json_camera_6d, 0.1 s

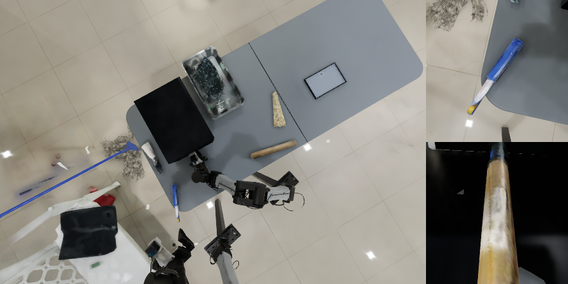R -114 44 938, -42 -85 31, 89 -45 -3, 24. L -159 382 620, -33 -30 89, 74 -67 5, 95. Camera 960, 1 -5 -100
{"right": {"position": [-0.114, 0.044, 0.938], "rotation": [-0.161, -0.264, -0.951, 0.893, -0.448, -0.027], "gripper": 0.024}, "left": {"position": [-0.159, 0.382, 0.620], "rotation": [-0.583, -0.680, -0.446, 0.743, -0.668, 0.047], "gripper": 0.095}}

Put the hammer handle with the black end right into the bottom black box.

{"right": {"position": [-0.117, 0.041, 0.932], "rotation": [-0.120, -0.266, -0.956, 0.896, -0.444, 0.012], "gripper": 0.000}, "left": {"position": [-0.159, 0.382, 0.620], "rotation": [-0.583, -0.679, -0.446, 0.743, -0.668, 0.046], "gripper": 0.095}}
